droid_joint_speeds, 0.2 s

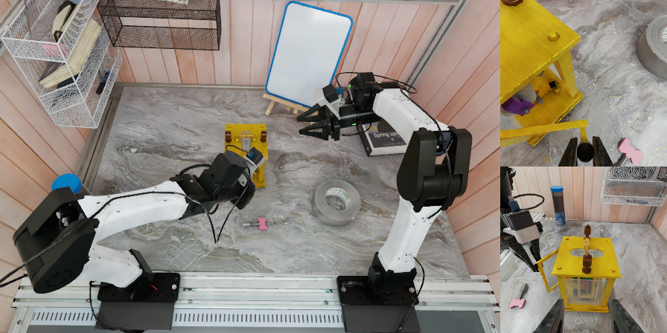R joints 5 112 93 -62 -75 -84, 372 -107 233, -5 97 -25, 100 6 3, 37. L joints -50 77 42 -8 -5 -5, 251 29 124, 53 -49 -69, -68 -73 0, 13. Camera -151 41 839, 54 -2 -84, 1 -100 2

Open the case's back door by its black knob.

[0.00, 0.00, 0.00, 0.00, 0.00, 0.00, 0.60, 0.42, -0.24, -0.15, -0.18, 0.82, 0.85, 1.00]
